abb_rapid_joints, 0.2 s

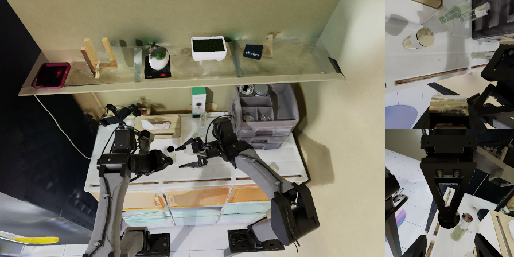R joints 22 84 59 -16 -71 -57, 252 59 198, -13 97 -20, 94 19 28, 58. L joints -1 65 68 -67 38 -15, 240 117 188, 32 -61 -73, -2 -77 63, 37. Camera -86 33 903, 55 -3 -84, -5 -100 0
T_ROB_R: MoveAbsJ [21.9,84.0,59.2,-16.4,-71.4,-57.3], vmax, fine, tool0;
T_ROB_R: g_MoveTo 57.8;
T_ROB_L: MoveAbsJ [-1.0,65.2,67.7,-67.4,37.7,-14.7], vmax, fine, tool0;
T_ROB_L: g_MoveTo 36.9;

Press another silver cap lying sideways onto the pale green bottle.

T_ROB_R: MoveAbsJ [21.9,83.9,59.1,-17.4,-71.1,-57.5], vmax, fine, tool0;
T_ROB_L: g_MoveTo 0.0;
